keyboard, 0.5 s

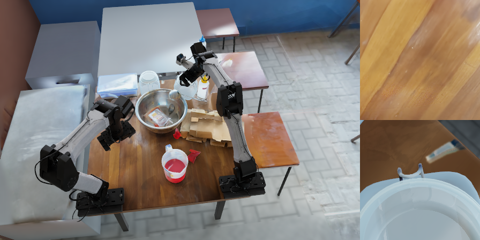R 42 991 943, -39 87 31, 63 1 78, 94. L -254 943 532, -6 100 7, 78 1 62, 94. Camera 1111, 0 83 56, 100 0 0

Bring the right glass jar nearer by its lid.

R> a3 f6 w3
